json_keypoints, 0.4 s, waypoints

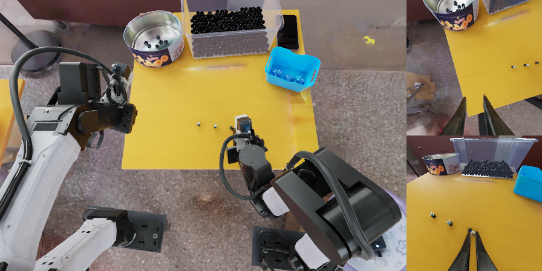R 311 -46 38, 86 31 -40, 34 -94 0, 7. L 292 238 151, 49 -9 -87, -18 -98 0, 26. Camera 55 -5 713, 32 8 -94, 12 -99 -4
{"right": {"points": [208.0, -83.3, 86.9, 306.9, -33.8, 38.3, 315.9, -58.9, 38.4]}, "left": {"points": [232.5, 248.6, 254.6, 287.5, 215.3, 150.7, 295.9, 260.8, 150.9]}}

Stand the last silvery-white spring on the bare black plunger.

{"right": {"points": [217.7, -72.8, 79.5, 316.2, -24.6, 29.6, 323.9, -45.5, 29.7]}, "left": {"points": [232.3, 247.7, 254.7, 287.6, 215.0, 150.9, 295.7, 259.9, 151.0]}}
